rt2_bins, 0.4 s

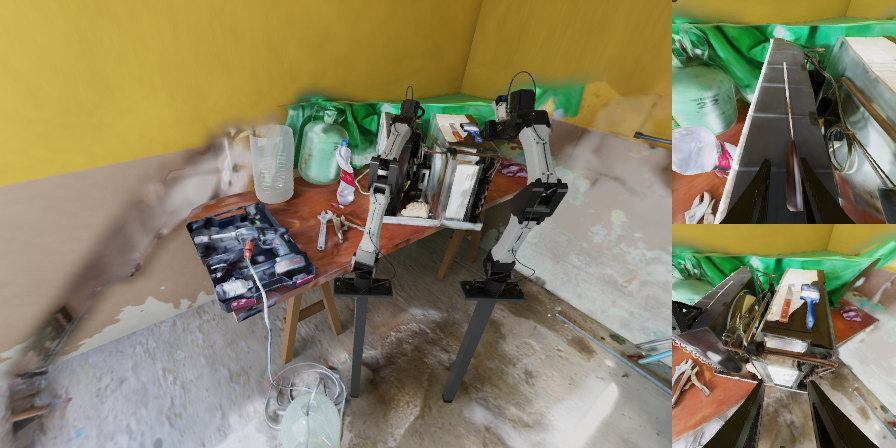R 347 -219 466, 87 9 -48, 10 -100 0, 46. L 538 71 385, 87 -3 -49, -3 -100 -1, 31. Camera -818 308 874, 82 2 -58, 3 -100 1

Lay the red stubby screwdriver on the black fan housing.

0 128 128 128 128 128 128 127 121 130 142 125 122 128 169
